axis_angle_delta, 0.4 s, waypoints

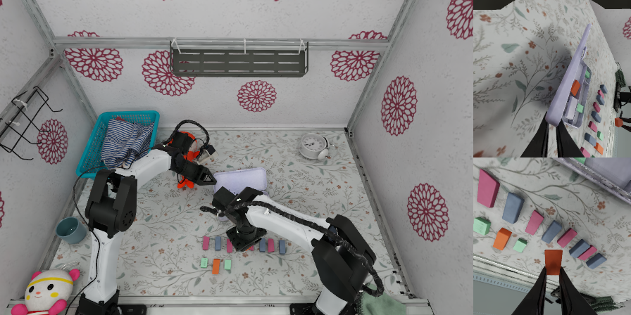R 188 -85 76, -3 -4 -100, 51 -86 2, 19. L 431 32 63, 1 -72 -69, -64 -53 55, 11. Camera -111 -50 875, 63 -1 -78, -1 -100 0

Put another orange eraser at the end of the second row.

right position: -4.8 2.6 -1.9; rotation: 0.09 -0.09 -0.99 33.3; gripper: 0.7
left rotation: -0.09 -0.75 -0.65 0.3; gripper: 0.5
